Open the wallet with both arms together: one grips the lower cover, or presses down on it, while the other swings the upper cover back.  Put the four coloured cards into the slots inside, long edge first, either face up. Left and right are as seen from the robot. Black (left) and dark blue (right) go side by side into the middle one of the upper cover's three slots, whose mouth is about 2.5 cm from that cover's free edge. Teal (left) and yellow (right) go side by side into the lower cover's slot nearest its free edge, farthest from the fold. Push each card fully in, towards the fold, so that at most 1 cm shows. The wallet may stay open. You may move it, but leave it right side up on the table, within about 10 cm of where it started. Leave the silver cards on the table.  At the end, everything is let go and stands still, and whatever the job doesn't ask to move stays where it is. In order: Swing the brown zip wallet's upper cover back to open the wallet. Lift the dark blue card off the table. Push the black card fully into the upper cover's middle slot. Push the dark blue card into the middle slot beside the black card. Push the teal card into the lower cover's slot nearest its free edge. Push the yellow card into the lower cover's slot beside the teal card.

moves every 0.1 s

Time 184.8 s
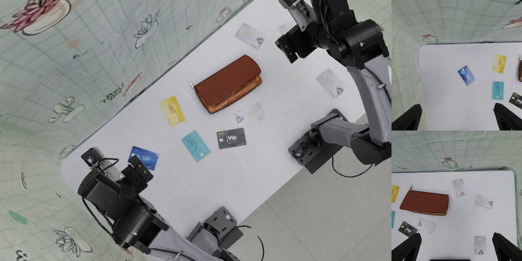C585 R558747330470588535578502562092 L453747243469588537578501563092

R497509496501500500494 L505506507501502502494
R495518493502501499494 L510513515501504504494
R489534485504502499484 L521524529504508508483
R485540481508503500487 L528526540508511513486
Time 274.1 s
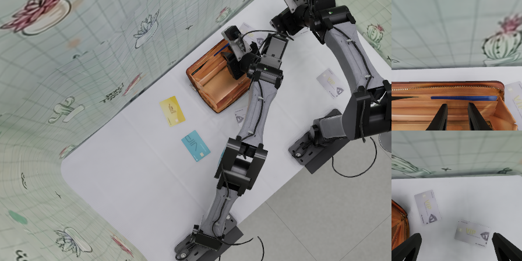C585 R563792358470587539579501561092 L522803333445566551575511565027

L510472483503499496500
L502465493507498496500
L499463497508499497500
L498464498508499497500
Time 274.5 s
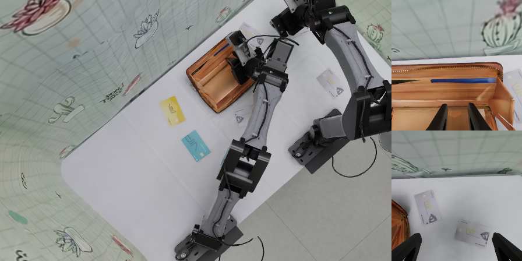C585 R563792358470587539579501561092 L525804329446568549575513565027

L498466499507499498500
L499466500508499498500
L499468500507499498500
L499475500506499498500
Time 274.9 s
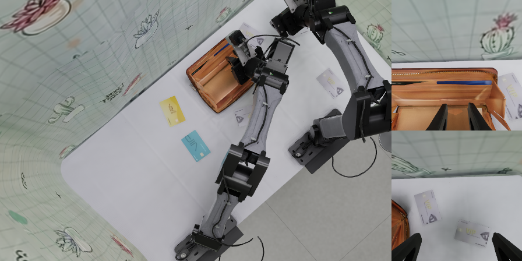C585 R563792358470587539579501561092 L525798329447567552575508566027

L499486500503500499500
L499497500
L499503500
L499503500
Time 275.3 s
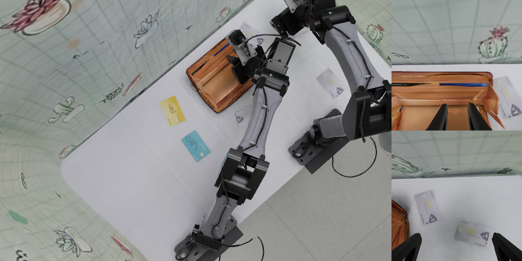C585 R563792358470587539579501561092 L525795329448566553575506566027

L499503500
L499503500
L500502501
L500501501
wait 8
L496497495
L492493489498499500500
L472488477495498498500
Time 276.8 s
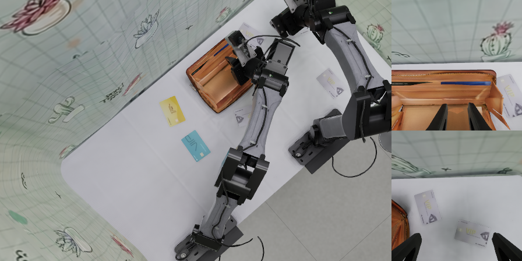C585 R563792358470587539579501561092 L524797327447567552575509566027

L452479466493497495500
R492500492500495499500 L434474455492497492508
R485500484500491499500 L429473452492498491507
R470500467500482499500 L433482448492500490514
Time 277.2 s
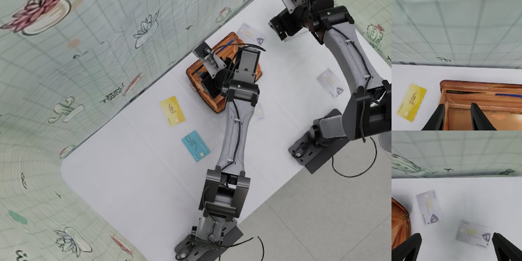C585 R561792357469587537577500564092 L501790314447574542570510570036

R457500451500474499500 L440492447491503489511
R448497436500467500500 L443499444492505488520
R445495428500464501500 L445500445495506487515
R446497423500463501500 L450500448499507488524
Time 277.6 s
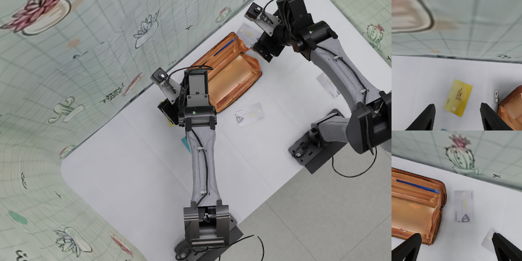C585 R544792339459587527553499585092 L478790293454583531569511572062

R448499420499463501500 L455500454502508489517
R452500419499463501500 L466503466504509491521
R455499419499463501500 L473505475506509492513
R459499418499464501500 L485504487507509494511
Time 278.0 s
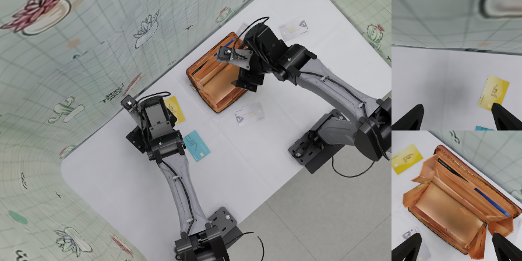C585 R526792315451587509515498599092 L463792276462588529570507571088

R461499417499464501500 L491501495507508496505
R464499416499464501500 L499496505508508498500
R465499417499464501500 L503494509508506498500
R465498418499464501500 L504493509507505499500
